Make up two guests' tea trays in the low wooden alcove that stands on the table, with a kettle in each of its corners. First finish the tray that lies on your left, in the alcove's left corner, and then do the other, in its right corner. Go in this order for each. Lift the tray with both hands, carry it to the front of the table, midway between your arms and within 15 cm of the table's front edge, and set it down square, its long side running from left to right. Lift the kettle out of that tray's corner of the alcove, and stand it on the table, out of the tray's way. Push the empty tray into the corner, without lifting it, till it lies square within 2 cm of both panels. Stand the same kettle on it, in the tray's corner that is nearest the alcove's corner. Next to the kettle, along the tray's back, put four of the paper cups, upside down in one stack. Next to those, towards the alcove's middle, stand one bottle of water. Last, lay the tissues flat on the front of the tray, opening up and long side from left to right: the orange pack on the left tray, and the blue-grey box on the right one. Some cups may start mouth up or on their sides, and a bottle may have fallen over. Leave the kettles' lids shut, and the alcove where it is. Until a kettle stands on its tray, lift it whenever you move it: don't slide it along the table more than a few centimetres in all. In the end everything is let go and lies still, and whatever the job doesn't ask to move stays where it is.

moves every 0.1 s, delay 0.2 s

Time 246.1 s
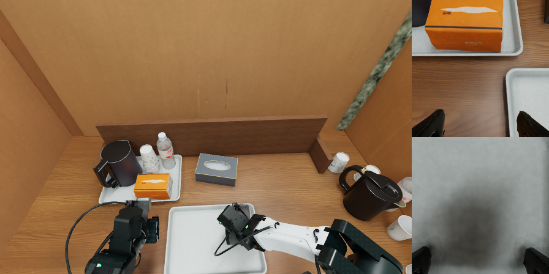C548 R530707317503593536600495503070 L449673320499570571600500502054

R494496501
R495496502
R496496502
R497496502
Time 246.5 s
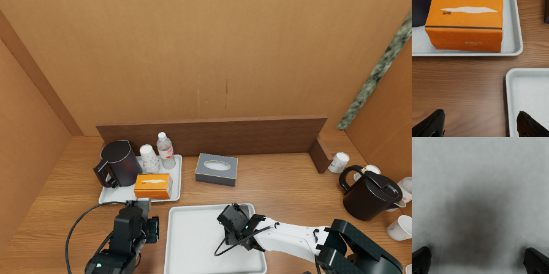C548 R529707317501594535600498503070 L449673320499570571600500502054

R497496502
R498497502
R498497502
R498498502
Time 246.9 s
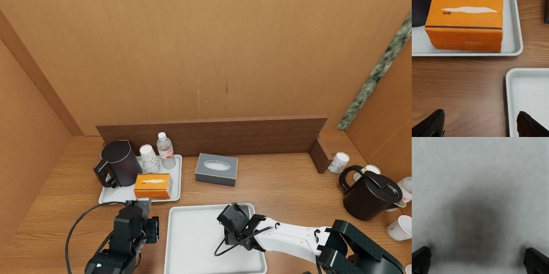C548 R529707317500594535600499503070 L449673320499570571600500502054

R499498502
R499498502
R499498502
R499498502
R499498502
R499499502
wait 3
R511498502501500500500
R522496503502500501500
R532498502
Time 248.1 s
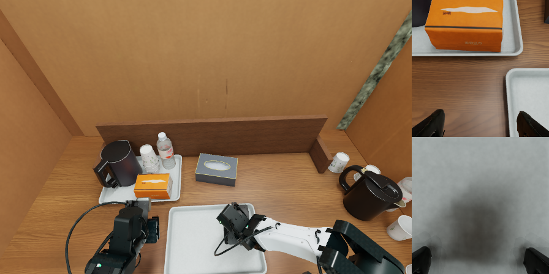C548 R528706318499593536600500503070 L449673320499570571600500502054

R540506497
R541512494497497496500
R541512494496496496500
R540512494496496497500
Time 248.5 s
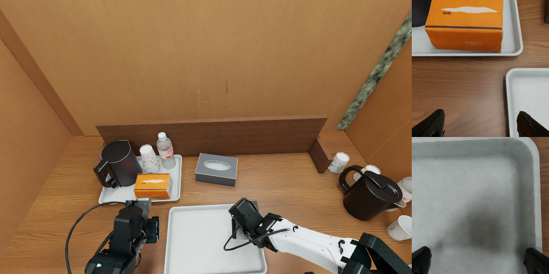C548 R538702321498591541600503499070 L449673320499570571600500502054

R540512494496495497500
R538512493496494497500
R536512492496493497500
R534512492495493498500
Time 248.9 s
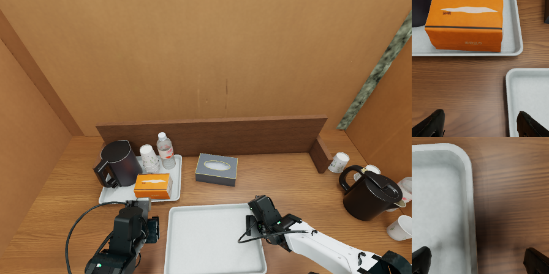C548 R549702323499591542600502497070 L449673320499570571600500502054

R532513491495493498500
R530513491495493498500
R529513491495493499500
R528512493495493499500
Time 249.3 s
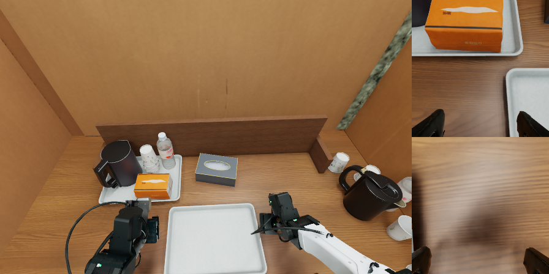C548 R563702325502591542600500496070 L449673320499570571600500502054

R528512494495492500500
R528511497495492500500
R528509502495492501500
R529506505497492501500
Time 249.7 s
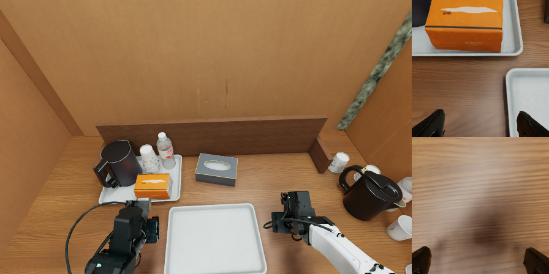C548 R575703325503592539600498495070 L449673320499570571600500502054

R530503506499493501500
R530504504499493501500
R530505503499493502500
R530505503499493502500
